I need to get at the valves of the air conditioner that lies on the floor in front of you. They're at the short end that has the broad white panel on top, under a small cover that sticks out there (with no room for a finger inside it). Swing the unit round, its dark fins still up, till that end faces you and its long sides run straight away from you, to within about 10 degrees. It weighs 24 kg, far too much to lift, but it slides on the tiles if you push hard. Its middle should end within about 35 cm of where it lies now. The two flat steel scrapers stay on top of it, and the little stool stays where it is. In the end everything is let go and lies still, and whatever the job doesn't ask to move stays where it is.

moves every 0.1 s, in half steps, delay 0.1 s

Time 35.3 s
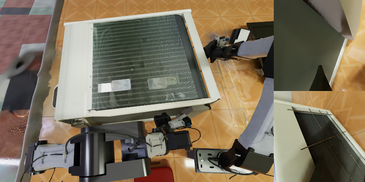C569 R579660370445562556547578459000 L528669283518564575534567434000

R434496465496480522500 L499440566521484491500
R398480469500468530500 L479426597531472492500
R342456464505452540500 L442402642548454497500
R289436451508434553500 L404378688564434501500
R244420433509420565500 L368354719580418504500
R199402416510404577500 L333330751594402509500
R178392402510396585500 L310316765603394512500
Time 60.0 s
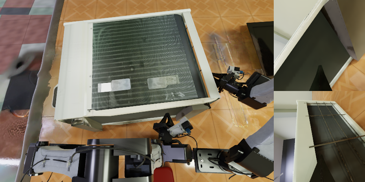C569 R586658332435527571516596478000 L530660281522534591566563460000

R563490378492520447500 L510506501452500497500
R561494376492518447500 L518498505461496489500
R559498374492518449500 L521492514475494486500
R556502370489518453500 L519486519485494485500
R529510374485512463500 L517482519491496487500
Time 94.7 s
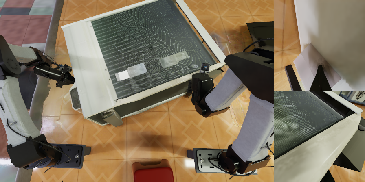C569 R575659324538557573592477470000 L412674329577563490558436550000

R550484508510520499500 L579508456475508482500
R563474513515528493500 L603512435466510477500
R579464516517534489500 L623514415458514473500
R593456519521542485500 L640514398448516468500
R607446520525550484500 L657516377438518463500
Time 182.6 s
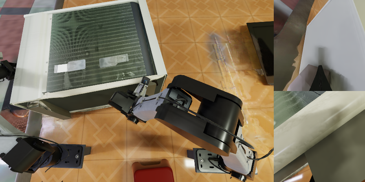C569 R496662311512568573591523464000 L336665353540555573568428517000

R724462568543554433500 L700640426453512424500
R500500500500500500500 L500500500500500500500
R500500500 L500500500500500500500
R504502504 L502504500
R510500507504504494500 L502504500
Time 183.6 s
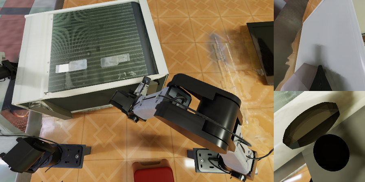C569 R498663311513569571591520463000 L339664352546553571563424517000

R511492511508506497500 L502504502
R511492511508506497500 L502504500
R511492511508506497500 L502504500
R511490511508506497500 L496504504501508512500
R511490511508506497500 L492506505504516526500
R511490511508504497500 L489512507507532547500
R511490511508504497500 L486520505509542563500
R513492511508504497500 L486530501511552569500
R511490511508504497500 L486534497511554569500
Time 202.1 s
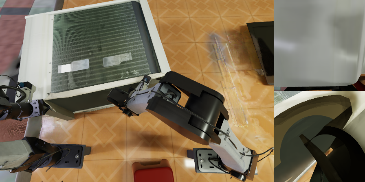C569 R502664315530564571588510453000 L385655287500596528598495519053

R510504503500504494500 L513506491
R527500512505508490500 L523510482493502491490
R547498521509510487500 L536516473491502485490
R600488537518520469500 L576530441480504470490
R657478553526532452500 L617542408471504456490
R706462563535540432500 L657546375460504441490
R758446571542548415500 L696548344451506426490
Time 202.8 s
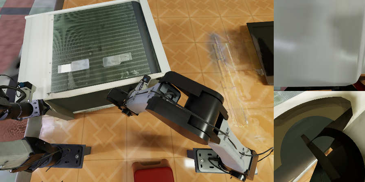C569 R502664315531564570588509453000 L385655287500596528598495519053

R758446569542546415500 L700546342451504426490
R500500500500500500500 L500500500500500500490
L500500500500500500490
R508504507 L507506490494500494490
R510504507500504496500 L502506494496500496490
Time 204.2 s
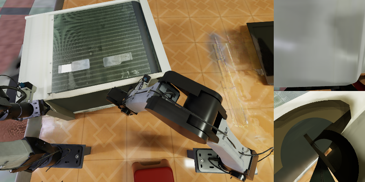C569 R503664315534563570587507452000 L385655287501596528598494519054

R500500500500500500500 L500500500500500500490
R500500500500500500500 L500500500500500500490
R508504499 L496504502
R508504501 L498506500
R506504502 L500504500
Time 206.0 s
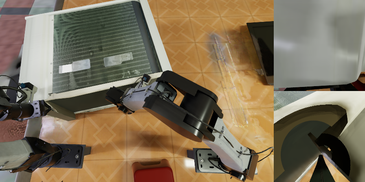C569 R504664315538562568586504448000 L387655286502596527598492519054

R763430579545540411500 L711538351454504416490
R500500500500500500500 L500500500500500500490
R500500500 L500500500
R508504507 L503506492496500494490
R512504507500504494500 L500506494
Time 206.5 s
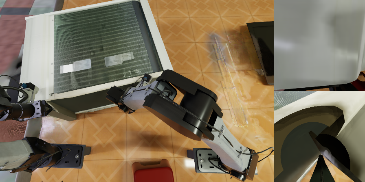C569 R505664316540561568585503447000 L388655285504596526598491518055

R519502511503506492500 L506508494496502494490
R529500516505506492500 L513508493495502492490
R560494528511512483500 L515510489495502492490
R595488541516516471500 L519512485493502489490
R630478554523522460500 L525514482491502487490
R668468562528528446500 L530516478491502485490
R697458571533532436500 L576526445480504466490
R727448577538538425500 L623536413472506448490
R741442578540538419500 L667536378461506431490
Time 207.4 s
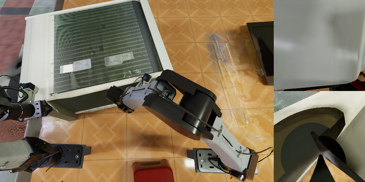C569 R506664316541561567585502447000 L388655285504597526598491518055

R753438581540540413500 L710534347452506412490
R755432581542536415500 L714532345454504414490
R753430579542534419500 L712528347458502419490
R500500500500500500500 L500500500500500500490
R500500500500500500500 L500500500500500500490
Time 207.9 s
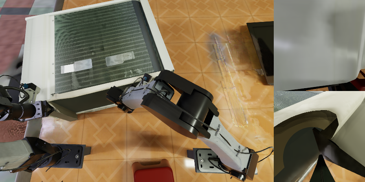C569 R507664317545558568584500445000 L390655285507597524598489517055

R508504507 L509506489494502494490
R511504509502504496500 L505506492496502494490
R511502509 L504506494496502496490
R511504509 L504504494496502496490
R512504507 L504506494496502496490
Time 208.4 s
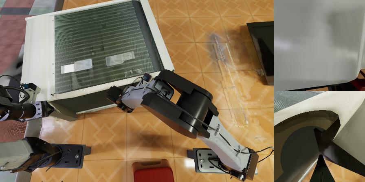C569 R507664317545558568583499445000 L390655285507597524598489517055

R519502511504504494500 L509506493494502494490
R529500516505506492500 L513508491495502492490
R558494528509510483500 L517510487493502489490
R589488541516516473500 L521510485493502487490
R623478551521520461500 L525512482491502487490
R658468564526526450500 L532514478491502483490
R687458570530530440500 L578522446480504466490
R715450576533534428500 L625530411472506448490
R727446579536536424500 L669530378461506429490
R739440582538536419500 L712526347452506410490
R743436580538532421500 L716524345454504412490
R741434578538530423500 L714522347458500415490
R734430567534530424500 L703520350459498423460
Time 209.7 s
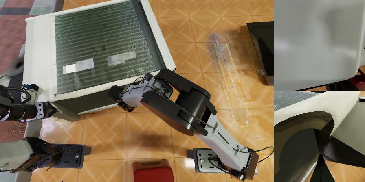C569 R510664318549554568582499442000 L394655283512597523597484516057

R500500500500500500500 L500500500500500500460
R500500500500500500500 L500500500500500500460
R506504506 L500504494494502496490
R506504506 L502504496496502496490
R506504506 L502504496496502496490
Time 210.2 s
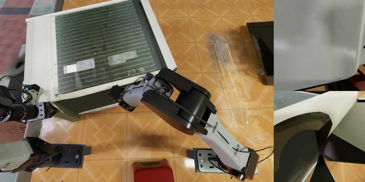C569 R511664319550553568581498442000 L395655283513596523597484516058

R508504507 L502504496496502496490
R506504506 L502504496496502496490
R515502509502504496500 L506506494494502494490
R523500514502504494500 L513506491495504492490
R552494524507508484500 L515508489493502489490
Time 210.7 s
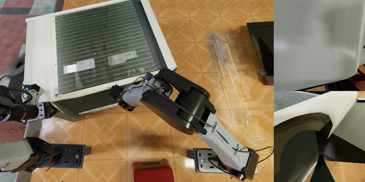C569 R511664319550553568581498441000 L395655283513597523597483516058

R580488536512514477500 L519508487493502489490
R611480546516518467500 L525510482493502487490
R642472558521524457500 L532512478491502483490
R670462564526528448500 L578518446483504465490
R697454571529532438500 L625522413474506446490
R709450573531534432500 L669518380463504427490
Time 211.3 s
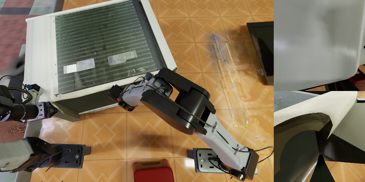C569 R511664319551553568581498441000 L395655283513597522597483515058

R721446576531534428500 L709510351455502408490
R725444575531530430500 L714510349457500409490
R727442571531528432500 L713506351460500413490
R500500500500500500500 L500500500500500500490
R500500500500500500500 L500500500500500500490
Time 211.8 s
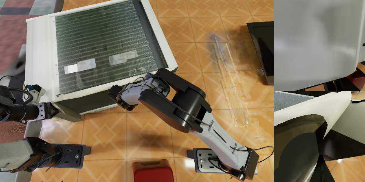C569 R511664319554551567579498439000 L397654282516596521597480514059

R509502511504500496500 L505504492496500496490
R513500509504502494500 L505504492496500496490
R514502505502500494500 L506504494496502496490
R512502507 L506504494496502496490
R512502505 L506504494496502496490
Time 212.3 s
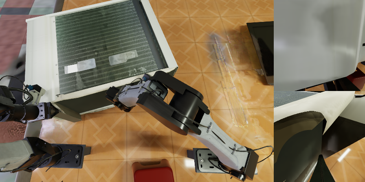C569 R509664318552552568580499439000 L397654282516596521597480514059

R512502505500502494500 L506504494496502496490
R512502505500502494500 L506504494496502496520
R512502505 L506504494496502496520
R512502505 L506504494496502496517
R512504503 L488504495496498506500
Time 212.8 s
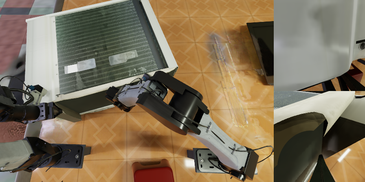C569 R509664318553551568579499439000 L399654282521596520596476513077

R512502503 L488504495496498506500
R512504503 L488504497496498506500
R512504503 L490486493484490495500
R512504503 L491468489473484484500
R512504503 L490434495478456468500
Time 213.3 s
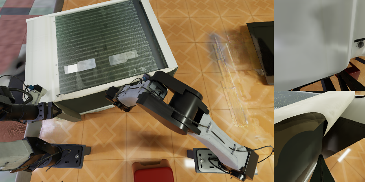C569 R509664318553551568579499439000 L400653281526595516595472515078

R512502505 L486408503487428457500
R512502503 L453408541498402448460
R510504503 L416414574502388444460
R510504503 L393446594500402442460
R510504503 L389472598497418438461
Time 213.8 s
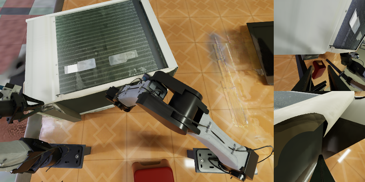C569 R509664319553550568580498439000 L394634286552579532557440556033

R508504503 L386492606498440448473
R508504503 L384500606499454458500
R510504503 L392518606499476480500
R508504503 L396536607500492498500
R508504501 L404548605499504510500
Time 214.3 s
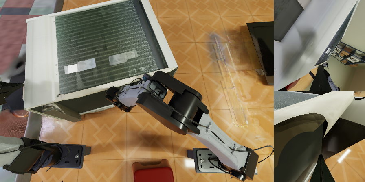C569 R509664319553550568580498439000 L373632308560558555515424564000

R508504501 L412556608501510518500
R508504503 L414560606502510522500
R508504503 L413564600502508524500
R508504503 L429588591499508520500
R508504503 L448614582497508516500
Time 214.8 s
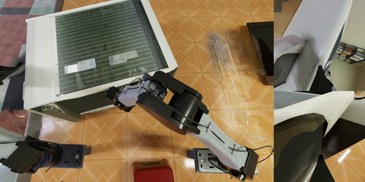C569 R509664319553550568580498439000 L351641334557556560525418552000

R508504503 L475644570491508511500
R508504501 L490660559489508509500
R508504501 L501640536487506507500
R506504500 L507614517486504505500
R506504500 L512578497482502503500
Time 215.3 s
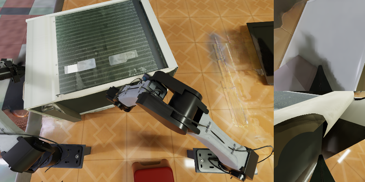C569 R509664319553550568579498439000 L348666347560555558529417548000

R506504500 L517558489482502501500
R506504500 L521542483480502501500
R506504500 L526540480478502500500
R506504500 L528540476476502498500
R506504500 L524530478478502500500
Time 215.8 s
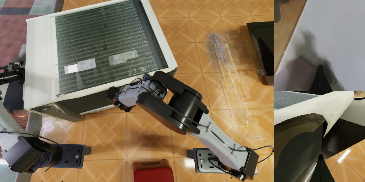C569 R509664319553550568579498439000 L351672347562553557526417549000

R506504500 L524530476476502500500
R506504500 L522530476476502500500
R504504500 L524530476476502498500
R506504500 L524530478474502498500
R504504500 L524530478474502498500
R504504500 L522530478474502500500
R504504500 L522530478474502500500
R504504500 L522530476474502498500
R504504500 L524530478474502498500
R504504500 L522530478476502500500
R504504500 L522530478474502500500
R504504500 L524530476474502498500
R504504500 L522530476474502498500
R504504500 L500500500500500500500
R504504500
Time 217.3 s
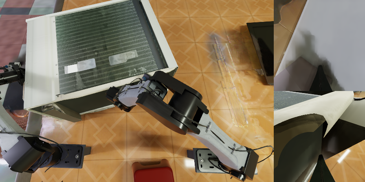C569 R509664319554550568579498439000 L351672347562553558527416548000

R504504500
R504504500 L500510496492500503500
R504504500 L500516494490500505500
R504504500 L500516494490500505500
R508502503504500506500 L500516494490500505500
R512502503511500511500 L500516494490500505500
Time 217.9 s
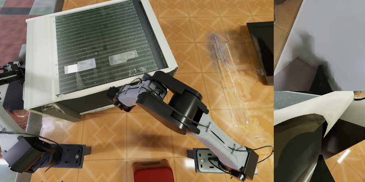C569 R509664319554550568579498439000 L351670347563549560524414544000

R512500499514500525500 L500516494490500505500
R508494497515500535500 L500516494490500505500
R505482492513500541500 L500516494490500505500
R497470490513496543500 L500514494488500505500
R501472490513498545500 L500510494490502503500
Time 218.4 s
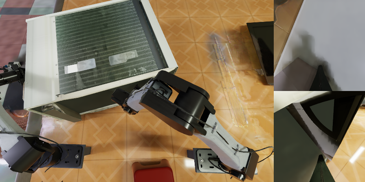C569 R511666319544549575577523440000 L351671347563549560524414545000

R505472490513498543500 L500508494492502503500
R505470492515496541500 L500506496494502504500
R503466492517496541500 L502506496494502504500
R504460494514498527500 L502506496494502504500
R506458496511500515500 L502506496494502504500
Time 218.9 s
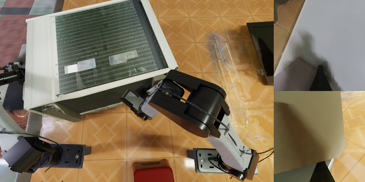C569 R512667319526553581565552445000 L351671347562550560525415546000

R512458503510502505500 L502506496494502504500
R517456509510506501500 L502506496494502504500
R517456509510506499500 L502506496494502504500
R516456507510506499500 L502506496494502504500
R518456505512506497500 L502506496494502504500
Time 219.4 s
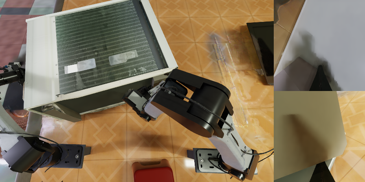C569 R512667319523555580563555445000 L351671347562551560525415546000

R518456505512506497500 L502506496494502504500
R518456505512506497500 L502506498494502504500
R518456505512506497500 L502506498494502504500
R518456505512506497500 L502504498494502504500
R518456505512506495500 L502504498496502504500
R518454505512506495500 L502504498
R518454505512506495500 L502504498
R518454505512506495500 L502504498
R518454505512506495500 L502504498
R518454505512506495500 L502504498
R518458505512506495500 L502504498
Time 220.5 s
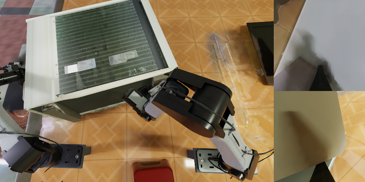C569 R512666319522556580562556445000 L351671347562551559525415547000

R518468505512508495500 L502504498
R518474505511508493500 L502504498
R518474505511508493500 L502504498
R518474505510508495500 L502504498
R516474505512508495500
R516474505512508495500 L502502498
R518474505510508495500
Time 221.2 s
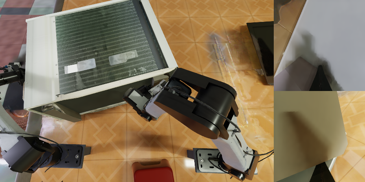C569 R512665319521555581562556445000 L351671347562552559526416547000

R518474505511508493500
R518474505510508495500
R516474505512508495500
R516474505512508495500
R518474505510508495500
R524474506507506492500 L511510493492502501500
R528474506503504490500 L519520487488502503500
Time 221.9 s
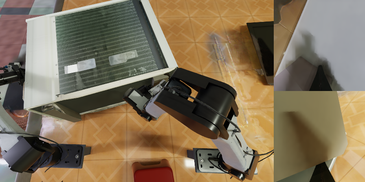C569 R512665319521555581562556445000 L350672346562553558527416548000

R547470511507510486500 L538534481482504497500
R569470517511518481500 L556548474475504488500
R604464526520530471500 L587568462468508476500
R638458532525540462500 L616588448458510467500
R668452534530548452500 L641604436451514460500
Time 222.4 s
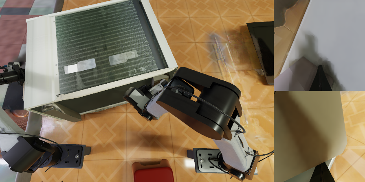C569 R511664319519557580563555445000 L350672346559557557532419549000

R694444540534558444500 L668620422441516454500
R708438537536562440500 L681628413438518449500
R716436532539564435500 L687632409438518447500
R711434523539562435500 L679628415443518452500
R703434517537560433500 L666620420449516456500
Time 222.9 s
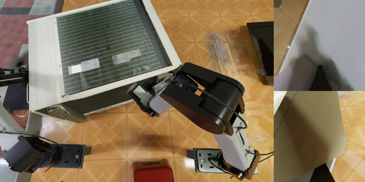C569 R518664323526556579561555442000 L358676342565559548527423558000

R500500500500500500500 L500500500500500500500
R500500500 L500500500500500500500
R504504498 L504500504
R508502499500504494500 L502500504
R506500500502504496500 L502500504
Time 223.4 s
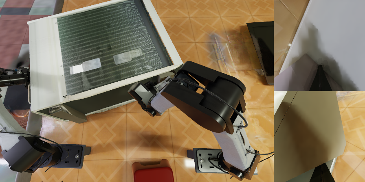C569 R519664323526556579561554442000 L359677341566560545528425560000

R506500500502504496500 L504508504
R506500500504504496500 L502510504
R506500500504504496500 L502508504
R512490501513504493500 L508502503511500493500
R518482501521502487500 L512494499521502487500
R533478508523508486500 L533508490513504483500
R547474515522516480500 L551524482502504478500
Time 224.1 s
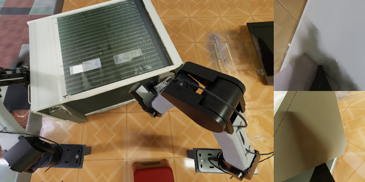C569 R519664323524554580561556444000 L359676341567559545529423558000

R570466525524528478500 L581546466486508471500
R594454535530538474500 L612566448470512466500
R615446542534548472500 L639582432461516459500
R637436550538556469500 L665594416449520454500
R649430553543562467500 L679602405443524452500
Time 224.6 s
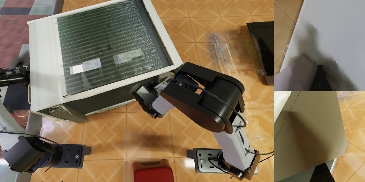C569 R519664323524553581562556445000 L359675341568557547529421555000

R659426554545566465500 L692608396440526449500
R657422551545566463500 L690610396440526449500
R653422547545564463500 L688610393437528453500
R647420545545560467500 L687608389439530455500
R641418540542558469500 L685602387439530459500
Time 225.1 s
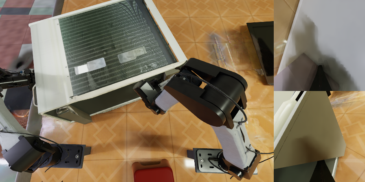C569 R526663327533550580559556441000 L366677338574553542522422559000

R630422536538552473500 L679596385441530462500
R618424531536546475500 L675592382440530464500
R608428528532540478500 L671586382440532468500
R500500500500500500500 L500500500500500500500
R500500500500500500500 L500500500500500500500
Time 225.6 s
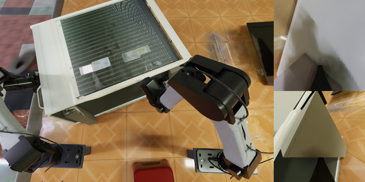C569 R532661329536546581557558442000 L371678335577550540518423561000

R504496504 L504506502
R506494504 L504508500
R506492504 L506510502
R506492504 L506516502
R506492504 L506516502
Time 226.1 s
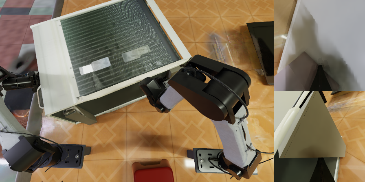C569 R532662329536547581558557441000 L371677335577551539518424563000

R506494504 L506516502
R510496505500496504500 L510510499498502496500
R516498505495488508500 L515502493496502496500
R528496506496494502500 L536514481489506491500
R541490509498504494500 L558528468481512489500
R565484511505518486500 L590544444467518482500
R587478514511530483500 L624562421454526475500
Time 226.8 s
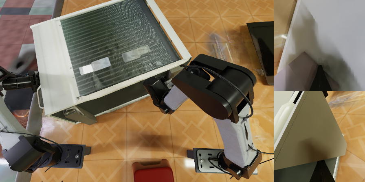C569 R531662329527551582559558444000 L371677335577551538518425563000

R607472514514538479500 L652570399444534470500
R627466515516546473500 L680580375430542465500
R637464514518552471500 L693584360425546460500
R647460515520556469500 L706590347419550458500
R643458512520556467500 L706590345419548460500
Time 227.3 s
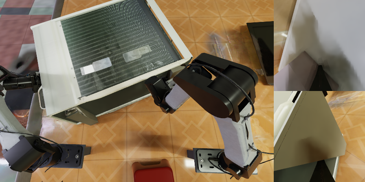C569 R534663330529551581558557443000 L374677333580550534517427566000

R500500500500500500500 L500500500500500500500
R500500500500500500500 L500500500500500500500
R508500501 L506504502
R508498501 L504504502
R508498501 L504506502
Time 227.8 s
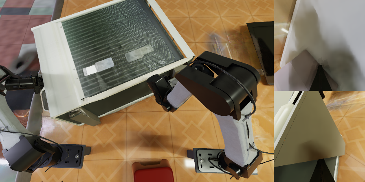C569 R536662331531551580557557441000 L376677331582550530517430570000

R508498501 L504512502
R508500501 L504514500
R508498501 L504514500
R510498503493486508500 L510508497498500498500
R514496503489472515500 L515502493496502496500
R530492506491482507500 L538514477487508491500
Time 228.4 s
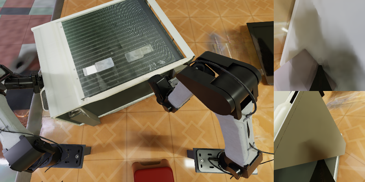C569 R536663331526553581557559443000 L376676331582550529517431570000

R545488511496500496500 L559526462479514488500
R565482515505518484500 L584538444467520484500
R585472518511530481500 L608546426457526479500
R615464520518544475500 L644558394442538472500
R643454524522556470500 L679570361426550465500
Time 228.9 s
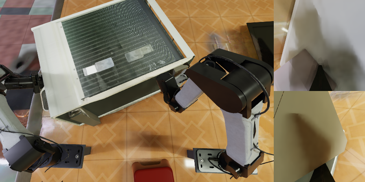C569 R536663331514559580560558446000 L376676331582550529517431570000

R661448524525566464500 L698572338417556460500
R677442523527572460500 L714576317409562457500
R669442524527570466500 L708572321421560462500
R500500500500500500500 L500500500500500500500
R500500500 L500500500500500500500
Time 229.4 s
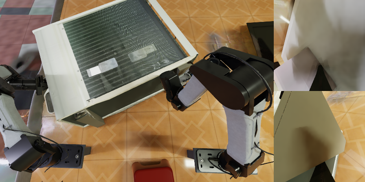C569 R541663332519558579558558443000 L381678327588545519515439578000

R498500498 L501506508496502496500
L502522506
L500520502
L500514500
L500512500
